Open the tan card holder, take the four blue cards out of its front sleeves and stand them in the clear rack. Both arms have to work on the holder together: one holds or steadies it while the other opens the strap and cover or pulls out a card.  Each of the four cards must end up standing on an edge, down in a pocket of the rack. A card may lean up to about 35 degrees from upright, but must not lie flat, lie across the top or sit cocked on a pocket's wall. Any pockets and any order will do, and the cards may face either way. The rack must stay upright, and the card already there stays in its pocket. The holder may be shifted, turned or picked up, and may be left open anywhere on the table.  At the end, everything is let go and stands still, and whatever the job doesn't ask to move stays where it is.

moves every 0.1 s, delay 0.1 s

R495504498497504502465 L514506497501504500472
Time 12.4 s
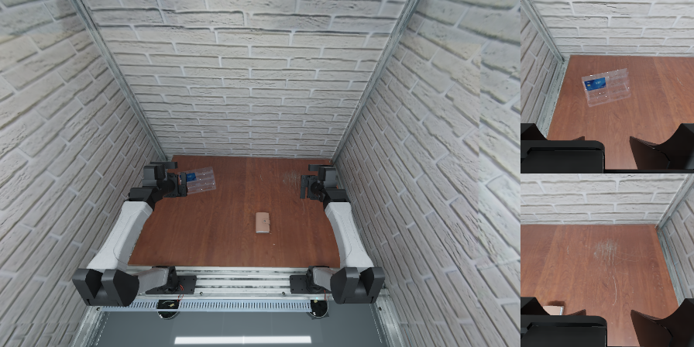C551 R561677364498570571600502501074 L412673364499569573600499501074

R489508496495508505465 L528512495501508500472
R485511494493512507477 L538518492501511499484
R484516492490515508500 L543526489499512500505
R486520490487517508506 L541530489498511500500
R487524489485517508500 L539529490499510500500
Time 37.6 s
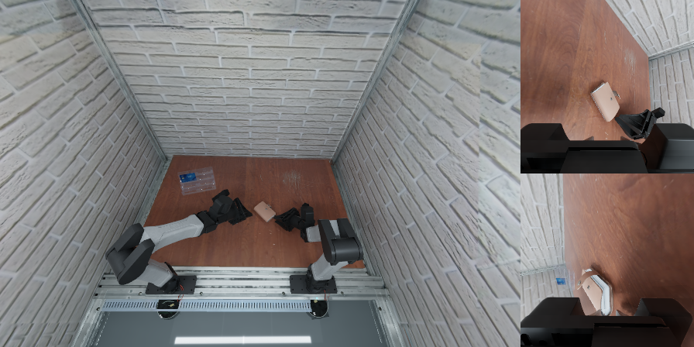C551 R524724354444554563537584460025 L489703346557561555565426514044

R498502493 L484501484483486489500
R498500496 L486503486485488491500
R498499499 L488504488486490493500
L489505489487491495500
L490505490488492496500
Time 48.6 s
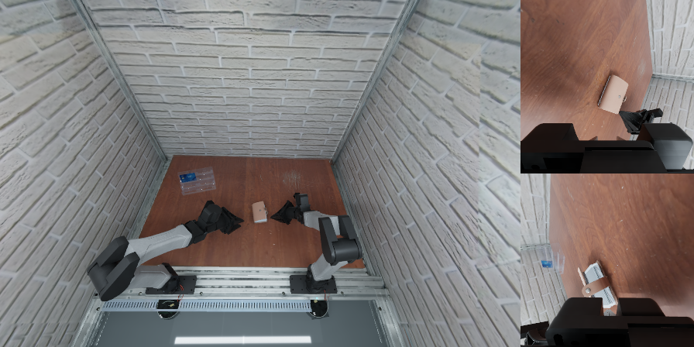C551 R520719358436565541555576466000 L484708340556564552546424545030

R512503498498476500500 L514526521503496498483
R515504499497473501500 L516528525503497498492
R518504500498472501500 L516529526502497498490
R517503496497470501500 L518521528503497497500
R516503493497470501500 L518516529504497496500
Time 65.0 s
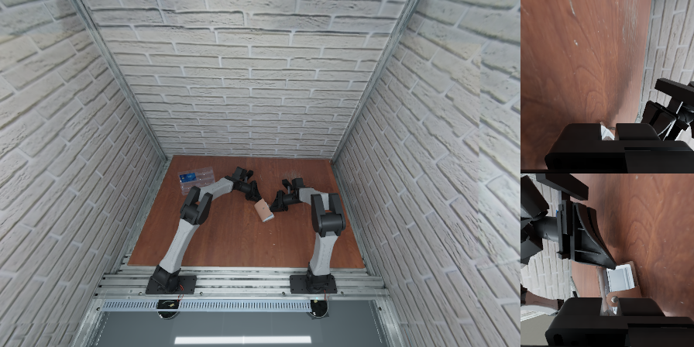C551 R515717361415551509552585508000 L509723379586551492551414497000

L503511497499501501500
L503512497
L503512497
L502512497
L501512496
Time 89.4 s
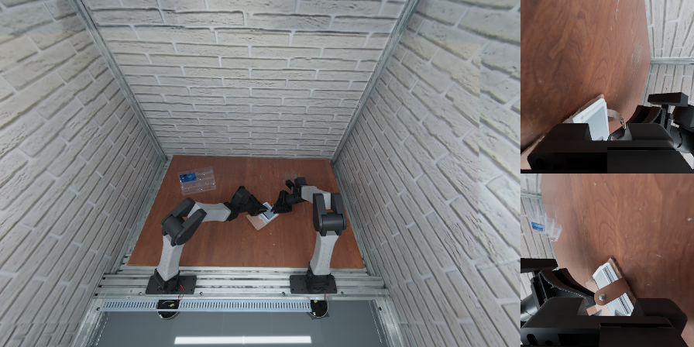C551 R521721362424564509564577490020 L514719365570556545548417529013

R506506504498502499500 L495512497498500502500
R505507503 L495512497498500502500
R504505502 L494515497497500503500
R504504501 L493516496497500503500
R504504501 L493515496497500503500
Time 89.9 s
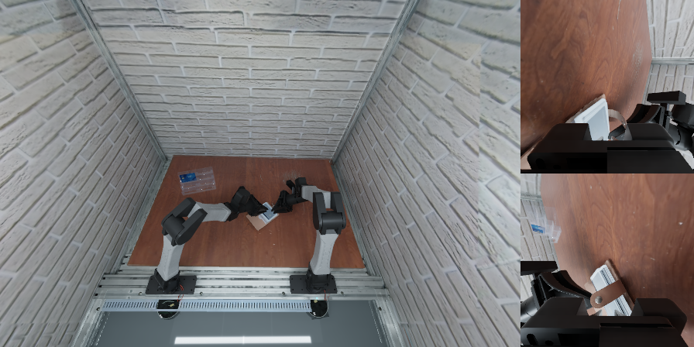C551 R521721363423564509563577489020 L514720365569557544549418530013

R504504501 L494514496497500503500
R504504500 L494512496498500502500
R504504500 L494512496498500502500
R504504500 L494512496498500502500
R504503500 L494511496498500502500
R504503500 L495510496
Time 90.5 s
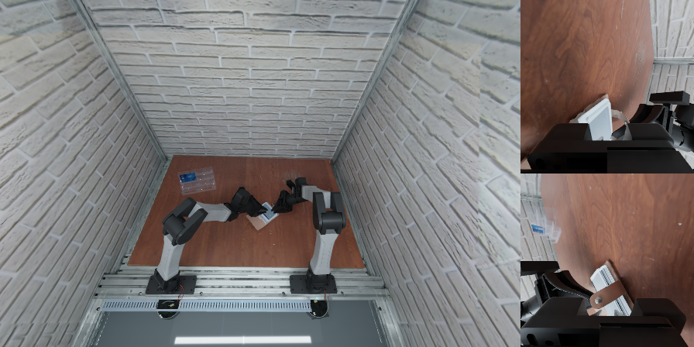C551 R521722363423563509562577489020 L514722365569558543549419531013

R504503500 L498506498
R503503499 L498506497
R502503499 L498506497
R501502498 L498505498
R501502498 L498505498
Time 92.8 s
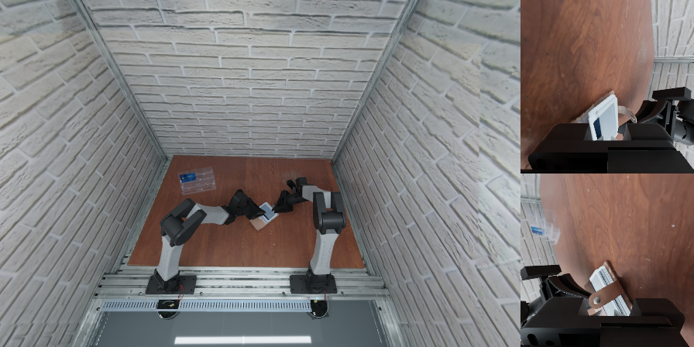C551 R522722363424564510563577488020 L511723362569557544549418530012

L488503489495499504500
L490503491495499504500
L492503493496499504500
L493503494496499504500
L493503494496499504500
L492503494496499504500
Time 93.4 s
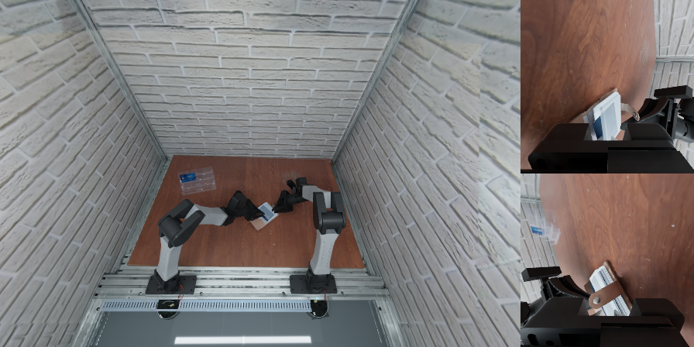C551 R522722363424564510563577488019 L510723360569558543549419530012

L493503494496499504500
L494502496497499503500
L496502498498499502500
L498502499
hold
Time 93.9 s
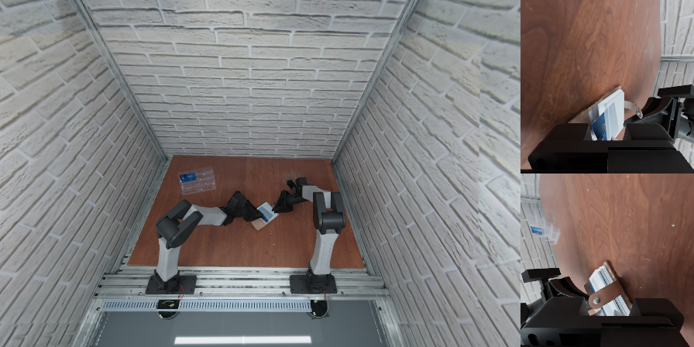C551 R522722363424564510563577488019 L508723358568561541552421533012

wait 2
L500496502
L501492503501499499500
L502488503502499498500
L504484505503499497500
L506479507505500496500
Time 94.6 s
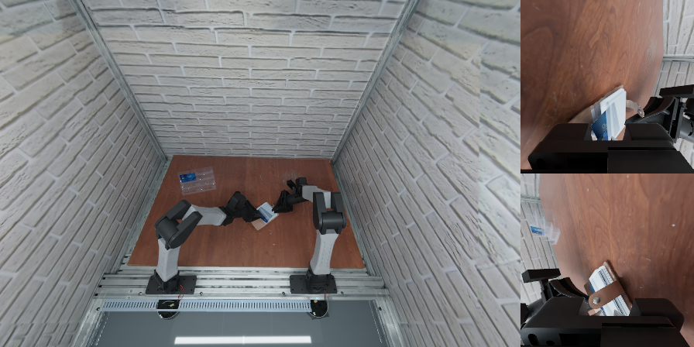C551 R522722363424564510563577488019 L508723357567563540553422534012

L507475508506499495500
L508475509506499494500
L509475511507499494500
L509475512508499493500
L510475512508499493500
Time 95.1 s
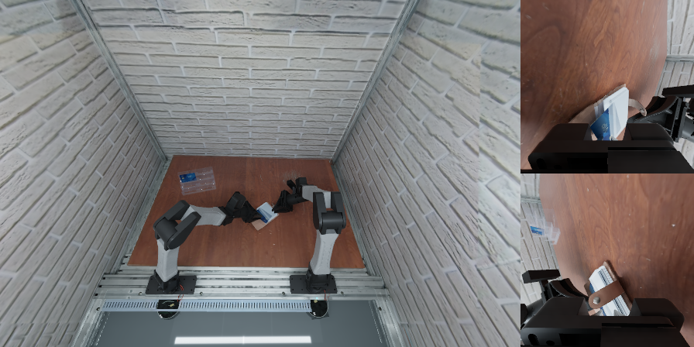C551 R522722363424564510563577488019 L507723357566564539554424536012

L510475513508499493500
L510475513508499493500
L510475513508499493500
L510475513508499493500
L509476513508499493500
L509477512507500494500
L509479511507500494500
L509482509506500494500
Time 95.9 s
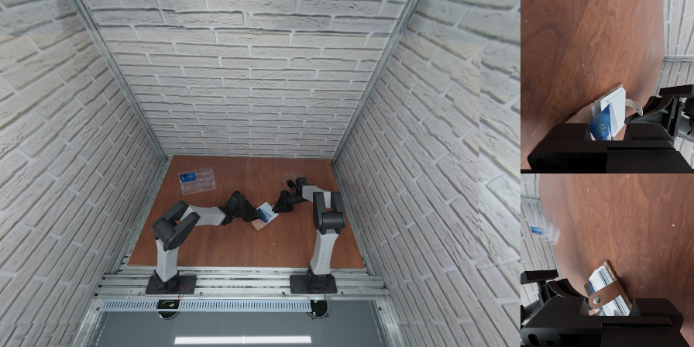C551 R522722363424564510563577488019 L507721357566563541553422534013

L508485508505500495500
L506489506503500497500
L504492504
L503495503
hold
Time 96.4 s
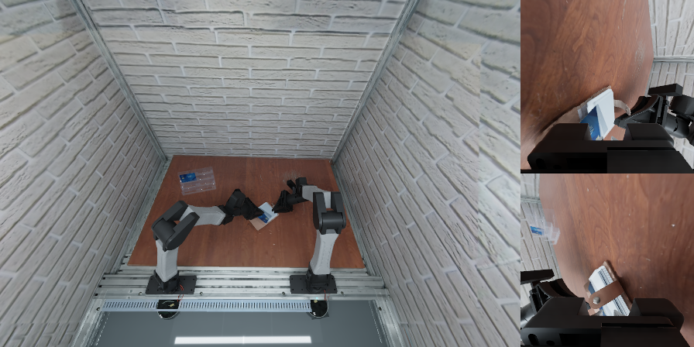C551 R522722363424564510563577488019 L509717360569558544549418530013

hold
L499503498
L499503499
L499503499
L499503499
L499503498
L499503499
L499503499
L499503499
L497499497499493499500
L494496496499485498500
L490494494500479498500
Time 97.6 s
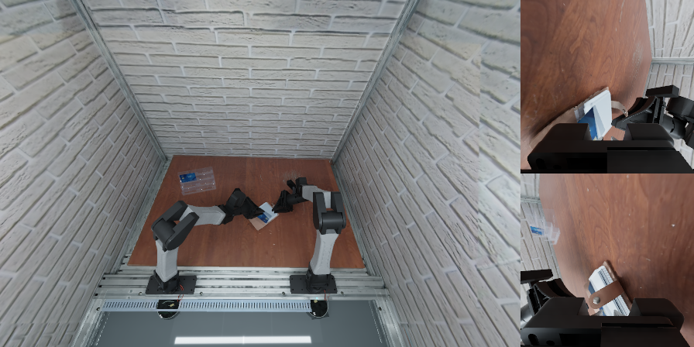C551 R522722363424564510563577488019 L508716361567558547547418534013

L491495490501476497500
L491498489501480497500
L489502491501483497500
L486505491501489498500
L486506490501493499500
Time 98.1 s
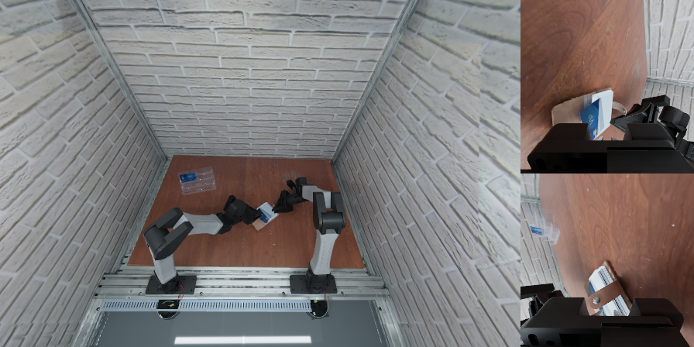C551 R522722363424564510563577488019 L506715356556557560538418542013

L491505490501496499500
L495506491
L497508491
L497509492
L497511492
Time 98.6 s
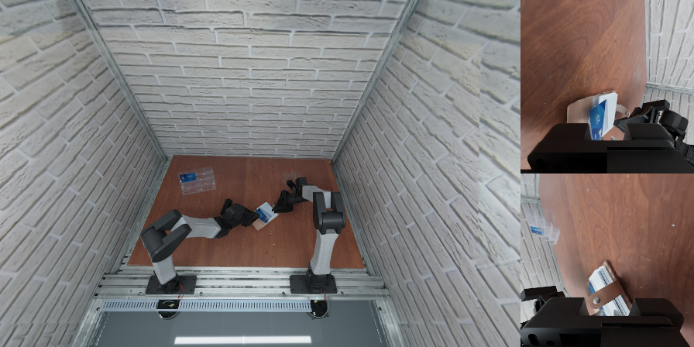C551 R522722363424564510563577488019 L503716355554556563535417543013

L498513493
L498516492
L497520492
L497522491
L497523491
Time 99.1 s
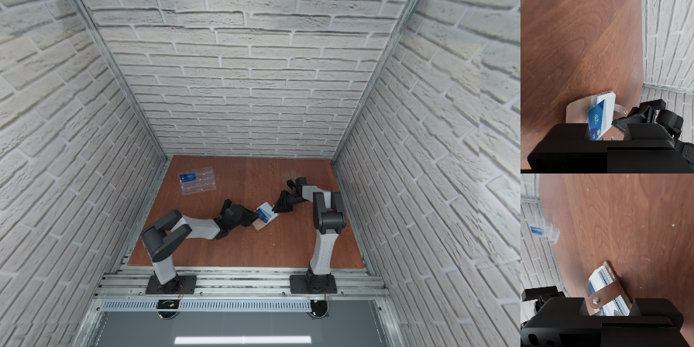C551 R522722363424564510563577488019 L504715355555553564533415541013

L497523491498501503500
L497522491498501503500
L496522491498501503500
L496520491498501503500
L497512495
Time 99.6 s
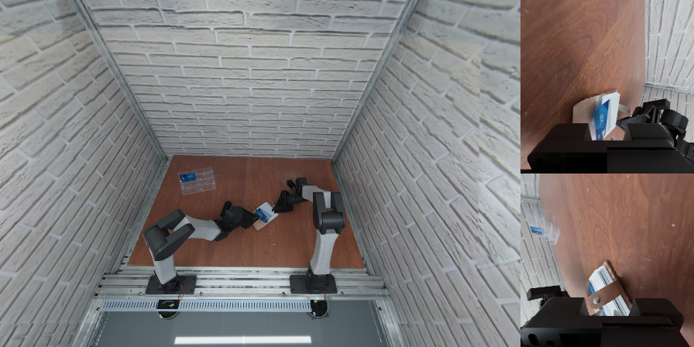C551 R522722363424564510563577488019 L503719353555554563534416542013

L500502499
L502497502
L501497501
hold
hold
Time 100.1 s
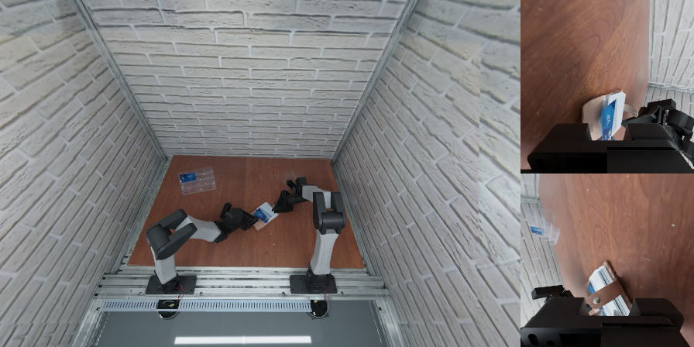C551 R522722363424564510563577488019 L503721353555555563535416542013

hold
L501504500499500501507
L501507501499500502507
L501507501
L502507502
L504505504499500501500
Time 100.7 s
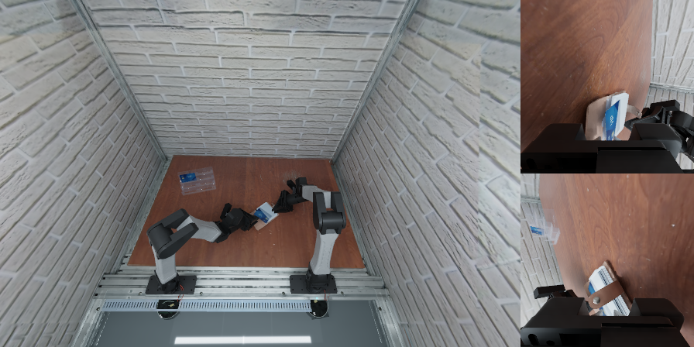C551 R522722363424564510563577488019 L502723352554556563536417543020

L506504506
L508502509
L509498509
L507497508
L505497506
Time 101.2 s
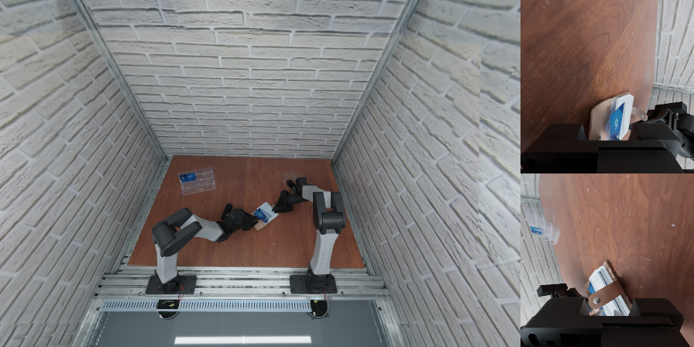C551 R522722363424564510563577488019 L503725353553557562537418544020

L504497505
L504497505
L504497505
L504497504
L502497503
L501499502
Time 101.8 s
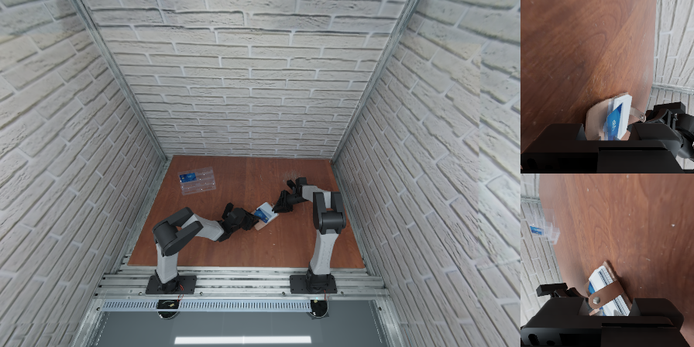C551 R522722363424564510563577488019 L504725354554556563536417543020

hold
L499502500
L498502499
L498502499
L499502499
L499502498
L499502498
L499502498
L499501499
hold
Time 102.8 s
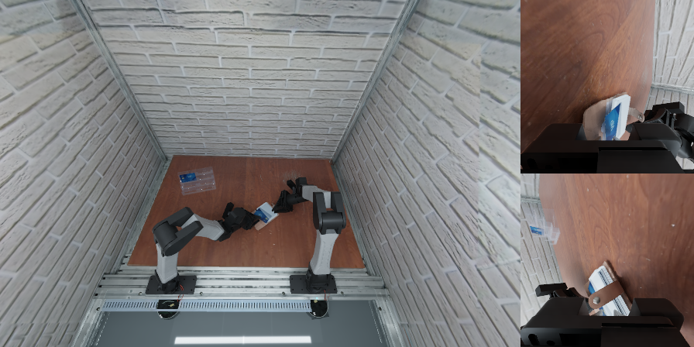C551 R522722363424564510563577488019 L504725354554557563536418544020

hold
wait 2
L502500502
L504501504
L506501506
L507501507
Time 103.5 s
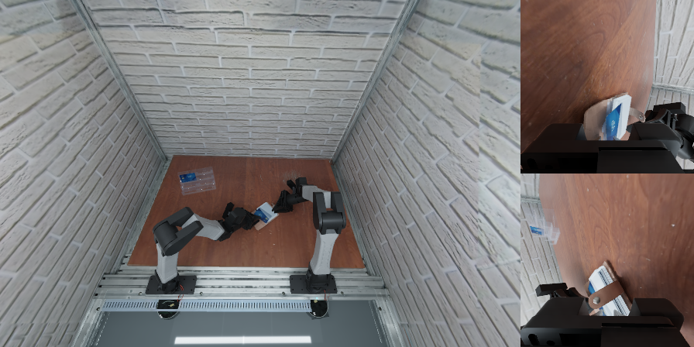C551 R522722363424564510563577488019 L505725355554557562536418544020

L507500508
L507500507501500500500
L505501505
L502502503
L501502502
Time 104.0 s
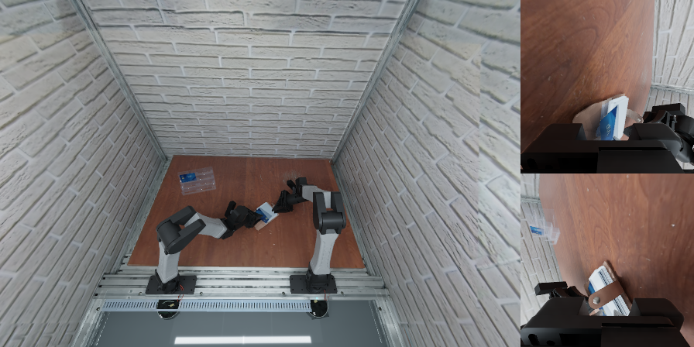C551 R522722363424564510563577488019 L507725357554556563536417543020

L501501502
L501500502
L501500502
hold
hold
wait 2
